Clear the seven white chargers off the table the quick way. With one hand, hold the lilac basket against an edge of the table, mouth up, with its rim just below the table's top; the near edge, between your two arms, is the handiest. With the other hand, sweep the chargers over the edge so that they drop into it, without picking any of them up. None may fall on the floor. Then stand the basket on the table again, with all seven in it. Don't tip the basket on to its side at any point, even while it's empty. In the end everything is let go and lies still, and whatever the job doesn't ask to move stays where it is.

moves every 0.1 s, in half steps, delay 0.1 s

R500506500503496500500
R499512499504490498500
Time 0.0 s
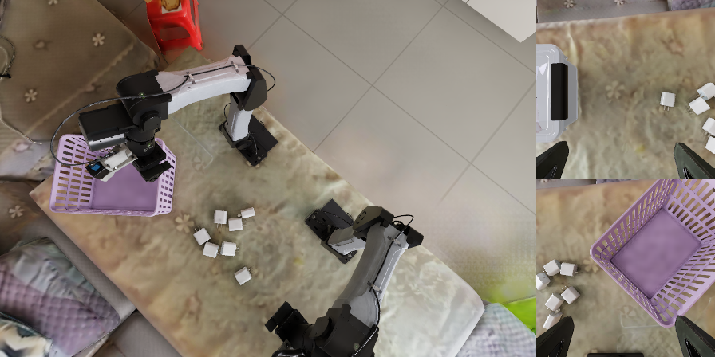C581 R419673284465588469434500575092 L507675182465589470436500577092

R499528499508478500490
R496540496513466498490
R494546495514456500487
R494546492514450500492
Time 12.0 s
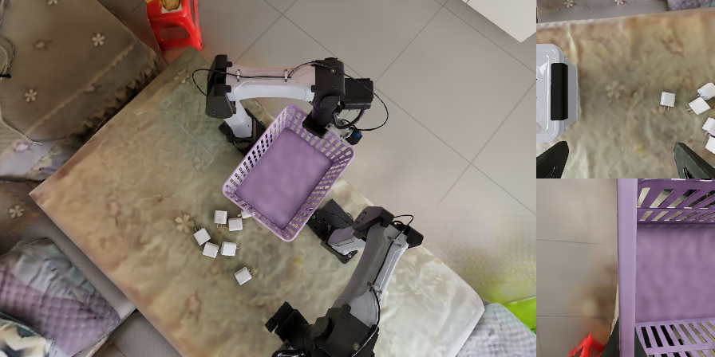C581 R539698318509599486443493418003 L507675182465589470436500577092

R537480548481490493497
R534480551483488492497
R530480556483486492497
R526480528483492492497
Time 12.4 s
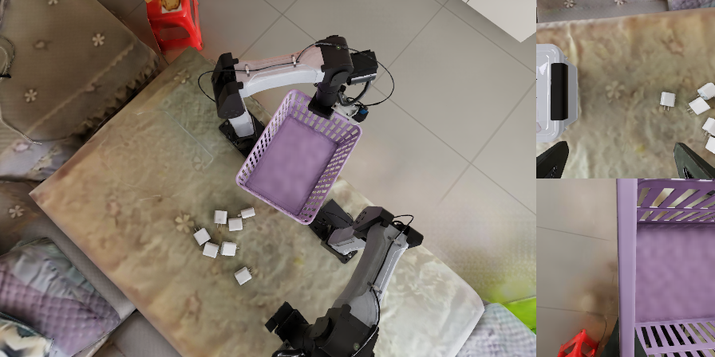C581 R542698332510599487452493412003 L507675182465589470436500577092

R522482529483488492497 L493504502500504503500
R520480540484482491497 L489508503500508503500
R520480555484476491497 L485510505500510506500
R520482552486468489497 L466518509502524513500
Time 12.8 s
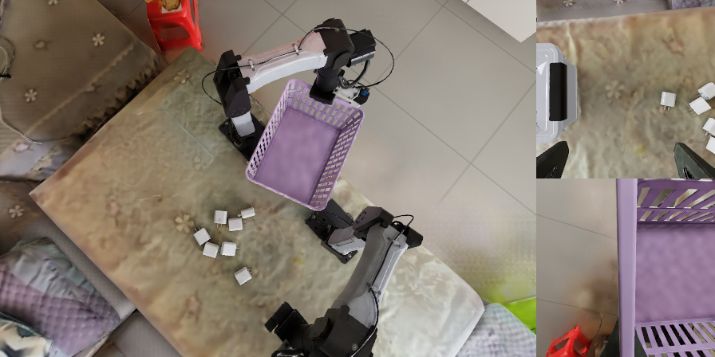C581 R543698341512599488462493408003 L506677181465589471437500577092

R520482546486462489497 L451526517502536518500
R518482536486454489497 L439532527503548523500
R521482533488448489497 L434530532502552524500
R522482526488446489497 L432528534502556527500
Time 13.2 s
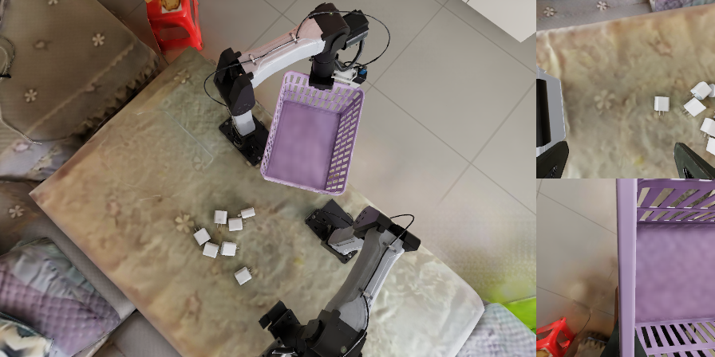C581 R542698350516598491485493401003 L498685182452585481453493588092

R519484524488444489497 L429526537501558528500
R518484519488442489497 L430528539502560530500
R515484517490440490497 L428532539504560528500
R510486510490440490497 L429538537505560527500
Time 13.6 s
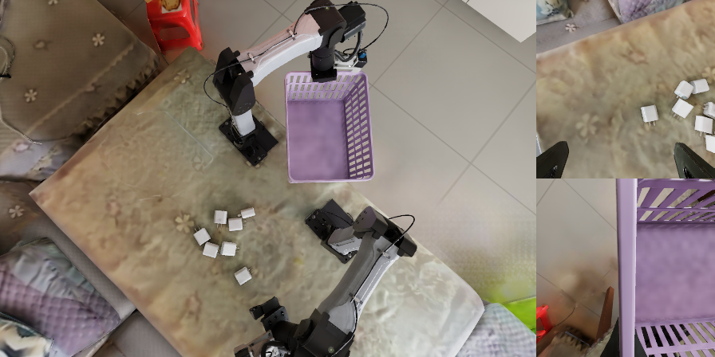C581 R542698355518598496509494401003 L489689184439579492474489596092

R510486507490438490497 L429540537505560527500
R506486503490438490497 L430540536506560528500
R503482503491438489497 L432540534505560530500
R504482501493438487497 L433542536505560530500
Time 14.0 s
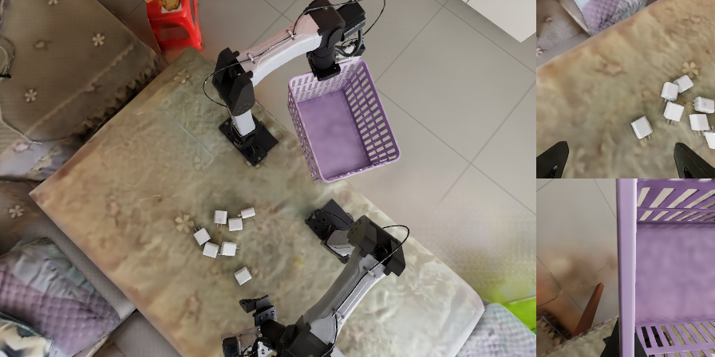C581 R542698359518598503540495409003 L477699187431571514504485599092

R504482501493438487497 L436544536504560531500
R506488500493438487497 L436546533504558534500
R507494498493440487497 L437548531504558534500
R508520497493454487497 L440548531505556532500
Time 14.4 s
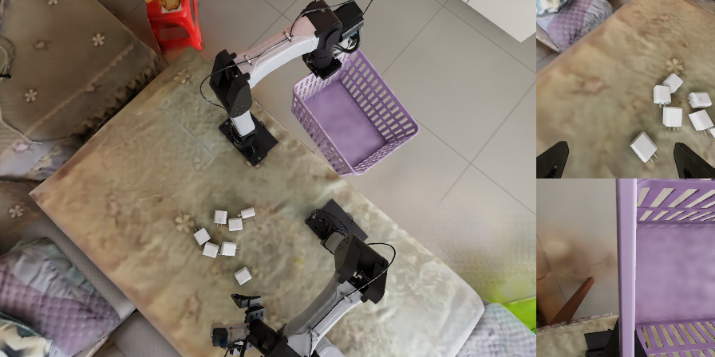C581 R541699361517598509563496422003 L469708189430564532528483595092

R510544493493470487497 L441544527501554534500
R508562486491484489497 L441528516497550538500
R508568483491492492497 L444518510495546540500
R511540483493496490497 L456504508495536534500
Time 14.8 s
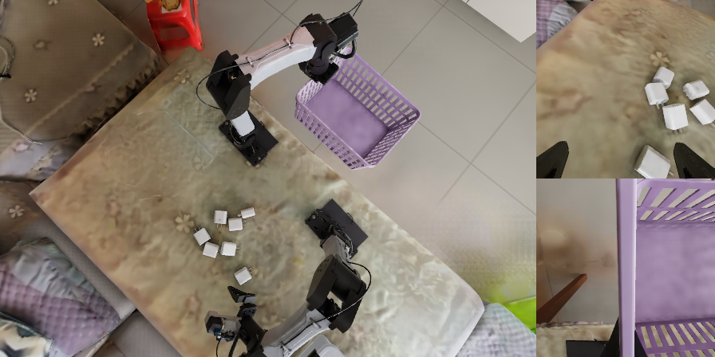C581 R540711362517598511572496431003 L462720192435557550551483585092

R512538484494498489497 L461506507497532533500
R518546487494500486497 L459508505498532531500
R517542485493500487497 L460508504498528528500
R512550481491500492497 L462514505498526528500
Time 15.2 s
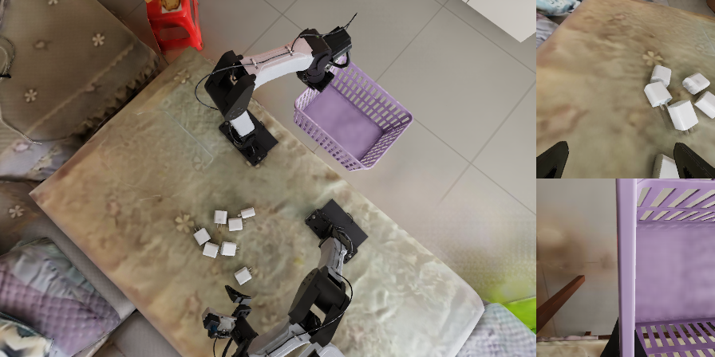C581 R540722362516598512573496432003 L459725193438551560563487576092

R517556485493500490497 L463512504498524528500
R517560485493500490497 L465512502499524527500
R515568484490502493497 L466518501498524526500
R515574484490502496497 L466518501497522527500
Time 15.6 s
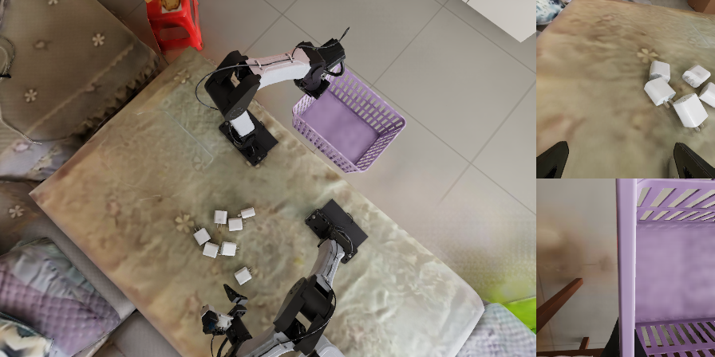C581 R540732362519597514573495432003 L456730193443547567572489569092

R515574484490502496497 L466516501498520526500
R512576481489502497497 L470508502499516524500
R515576484489502495497 L473504499499514521500
R515570484489502495497 L477498501499510518500
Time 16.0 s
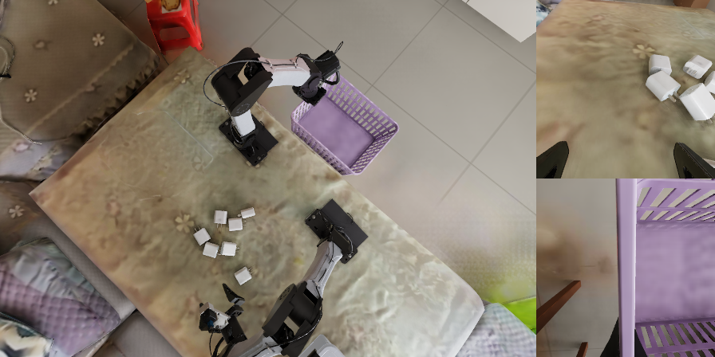C581 R540747362519597514573495432003 L453735193447545572578493562092

R514562483489502497497 L479494499499506518500
R514552483490502496497 L482492502500504514500
R517542485490502493497 L482490502502502513500
R517536485489502495497 L483490500503502511500
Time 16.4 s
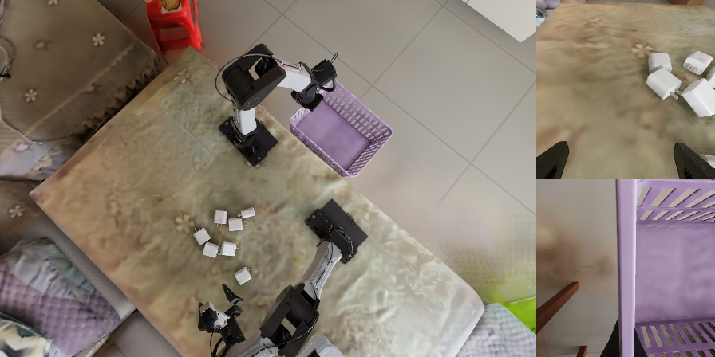C581 R539756362518597514573496432003 L453735193447544572579496561092

R517530485489502495497 L484490502503502511500
R517524485490502493497 L484490502503502511500
R517520485490502493497 L484490502502500510500
R517520485490502493497 L484490502503500508500
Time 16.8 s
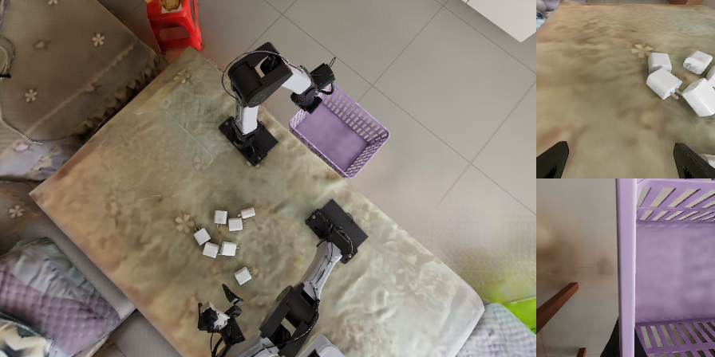C581 R539760362518597514573496432003 L453735193447544573580497560092

R518520487489502495497 L484490502503500508500
R517516485489502495497 L484490502503500508500
R518512487490502493497 L484490502503500508500
R521510487490502493497 L484492502503500508500
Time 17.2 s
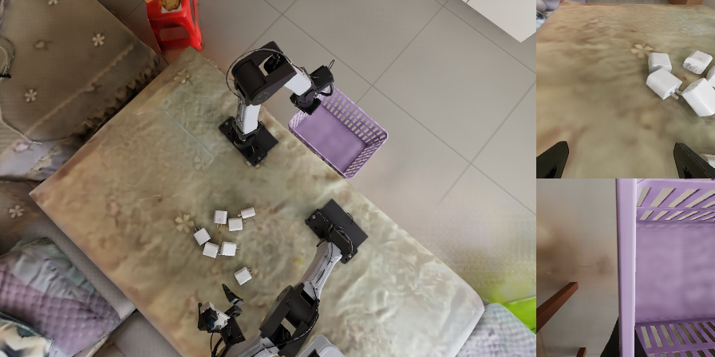C581 R539762361518597513573496432003 L453735193447544573580497560092

R518508487490502493497 L484492502503500508500
R518506487490502493497 L484490502503500508500
R519504488490502493497 L484490502503500508500
R519502488490500493497 L484490502503500508500
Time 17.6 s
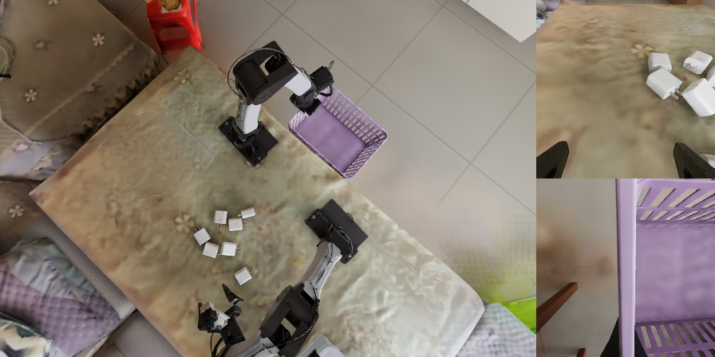C581 R539763361518598513573496432003 L453735193447544573580497560092

R521502487490502493497 L484492502503500508500
R521502487490502493497 L484490502503500508500
R519502488490502493497 L484490502503500508500
R519502488490500493497 L484492502503500508500
R521502487490502493497 L484492502503500508500
R519502488490502493497 L484490502503500508500
R519502488490502493497 L484490502503500508500
R519502488490500493497 L484490502503500508500
R521502487490502493497 L484490502503500508500
R515502481490502493497 L484508502503500508500
R511502477490500493497 L484524502503500508500
R505502472490500493497 L487548505504500507500
R506498470491500492497 L492568509507500504500
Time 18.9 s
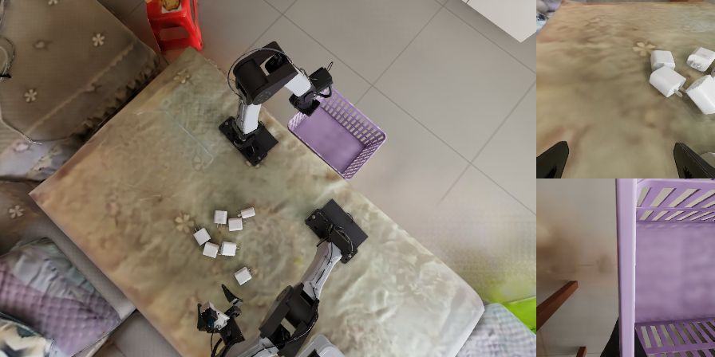C581 R537764360516598512573496432003 L452737192446544571580501560092

R513490477494500489497 L507562534510500501500
R521484484494500486497 L520546557510498501500
R527482489494502486497 L529518577510498501500
R528486488494504486497 L535500588
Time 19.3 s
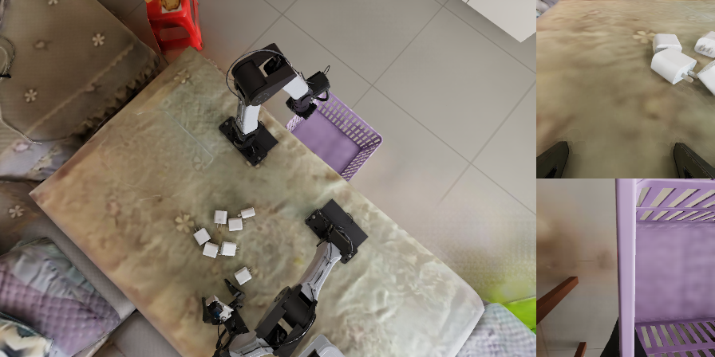C581 R535765358515598512574497433003 L454746197442539571578501563092

R528486488493504487497 L527502567503502494500
R528486488493504487497 L529504566501502493500
R528486488493504487497 L530502567
R528486488493504487497 L532502568498502493500
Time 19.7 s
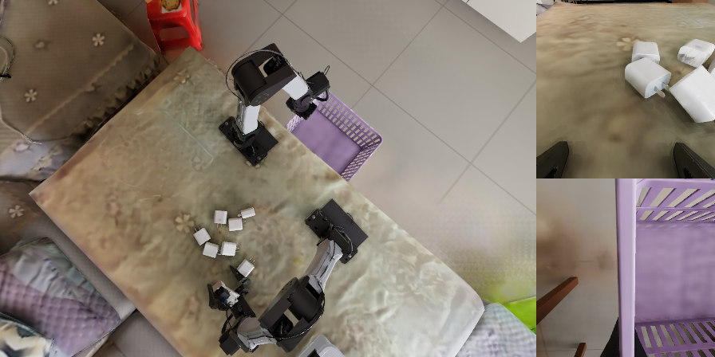C581 R535765358515598512574497433003 L459746208442539571578501563092

R528486488493504487497 L530502576500504492500
R528486488493504487497 L532502577500504494500
R528486488493504487497 L535502582500506494500
R527488489494502489497 L536502587500508492500
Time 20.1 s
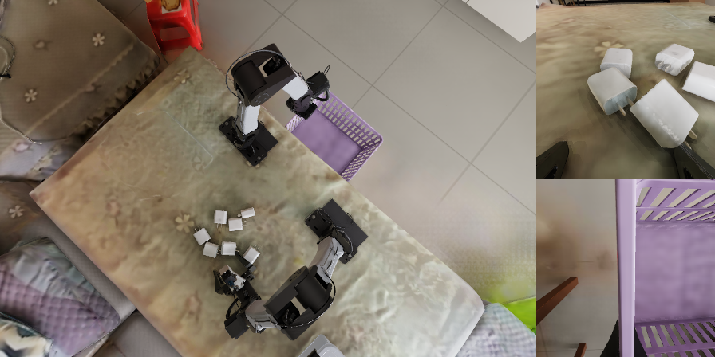C581 R536764358517598512574496432003 L464746222444539573580501561092

R522490491493502490497 L534502587500508492500
R520492494494502492497 L526502569500506494500
R517492497496502493497 L527502567501508493500
R516492498497502494497 L530502573501510493500
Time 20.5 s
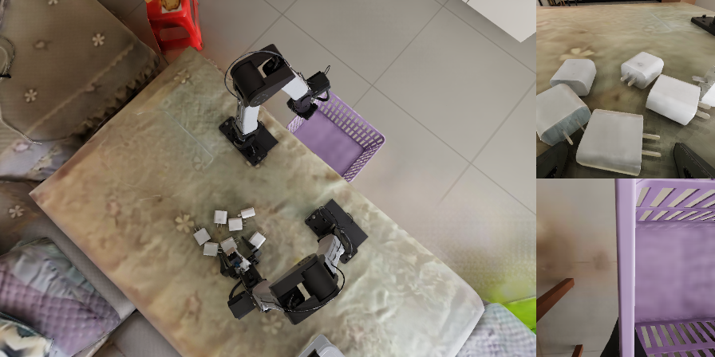C581 R536764357518598511574494432003 L468746232447539575582500558092

R516492498497502494497 L527500567500510494500
R516492498497502494497 L527500570500514494500
R516492498497502494497 L529500574498516496500
R516492498497502494497 L532500580498518496500
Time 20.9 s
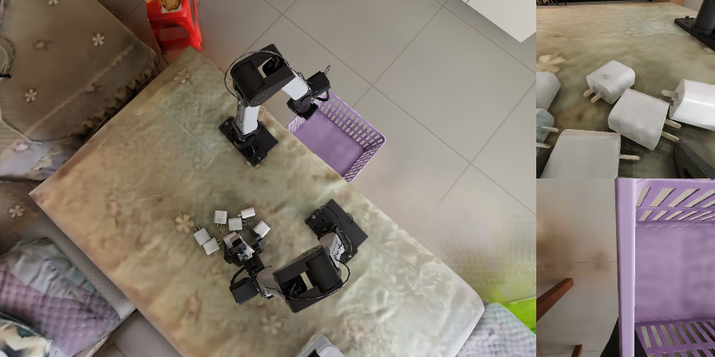C581 R536764357518598510573494432003 L472746245454540579587500550092

R516492498497502494497 L536500581500520494500
R514492500497502494497 L539500581500522497500
R514494500 L539500581500524497500
R513494501 L543500582501526496500
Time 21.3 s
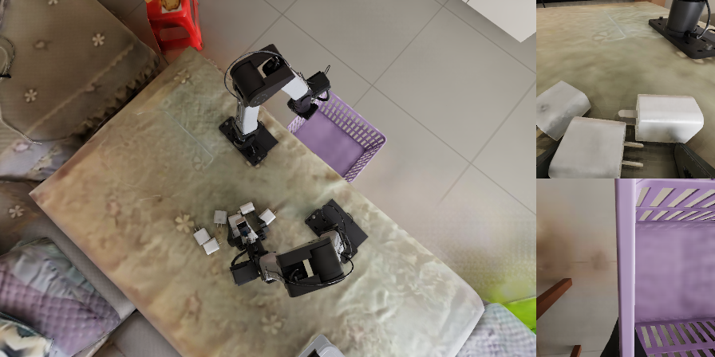C581 R537764356519598509573492433003 L478746258465540585593500538092

R511494503 L546500582500526497500
R511494503 L548500581500526497500
R511494503 L552500579500522497500
R511494503 L553500575500518497500
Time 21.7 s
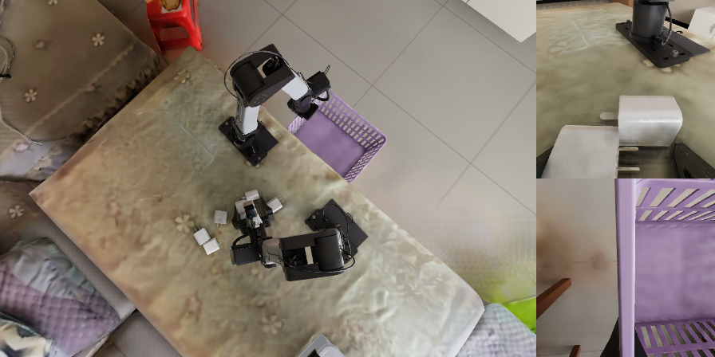C581 R537764356519598509573492433003 L483746270476540589597501525092

R510494504 L551502565500514494500
R510494504 L555502561498510490500
R510494504 L558502561498506490500
R510494504 L555504552498504490500
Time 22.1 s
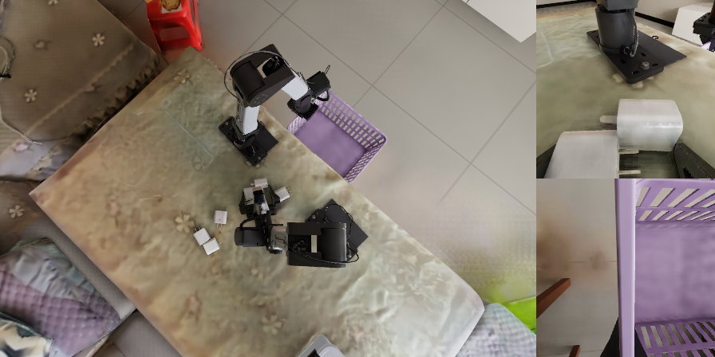C581 R537764356519598509573492433003 L491745281483540590598504517092

R510494504 L559506551498500487500
R507496504 L561504552498498487500
R504498504 L551506540498498487500
L549508538498496484500
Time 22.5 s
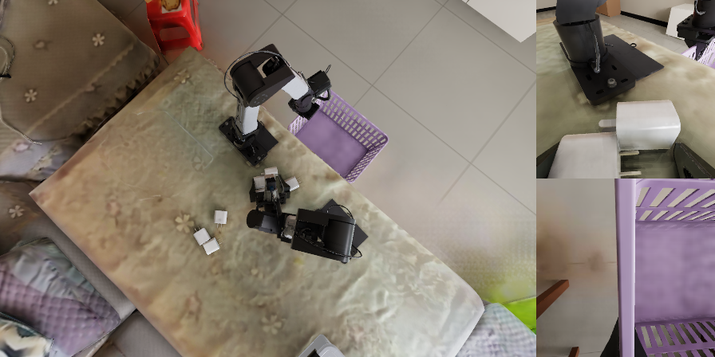C581 R538763356521597508573490432003 L501745290486540591599504514092

L551506545497494489500
L551508542498496487500
L552514541497494483500
L552514547495494485500
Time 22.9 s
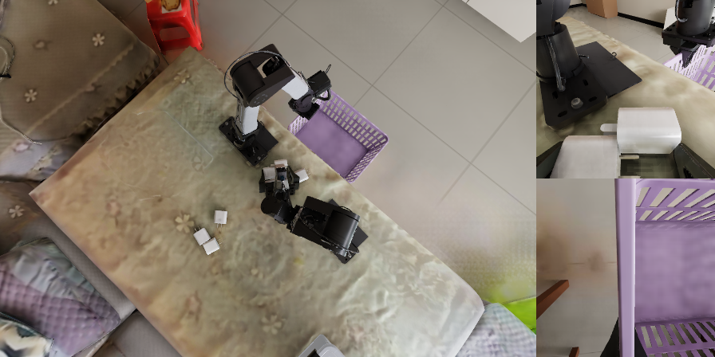C581 R538763356521597508573490432003 L509744299486539591599505513092

L559514551495496485500
L557514551495496487500
L555514552495494487500
L554514554495494490500
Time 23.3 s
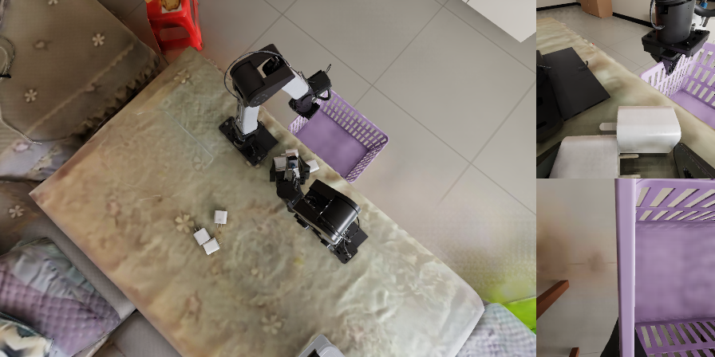C581 R539763356521597508573490432003 L520744310491539592600503509092

L554514551495494490500
L552512549496492493500
L551506554498492496500
L527502542500492497500
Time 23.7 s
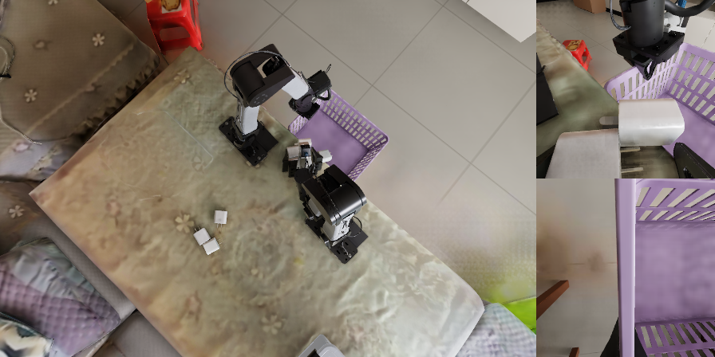C581 R538763356521597509573491432003 L532746317493541591600501507092

L528502540500490497500
L541500544500490497500
L560502553500492497500
L537502540501490499500
